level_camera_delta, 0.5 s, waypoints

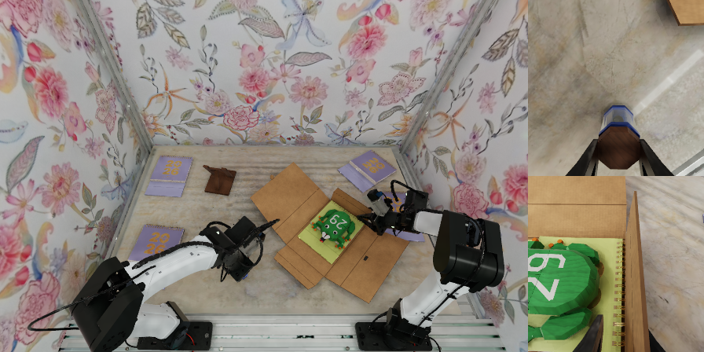R 358 828 507, -61 59 53, 67 2 74, 26. L -66 820 314, 16 98 16, 70 0 -71, 34. Camera 878, 1 77 64, 100 -1 0

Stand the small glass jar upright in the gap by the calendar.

R500500500500500500499 L500504500500501500522
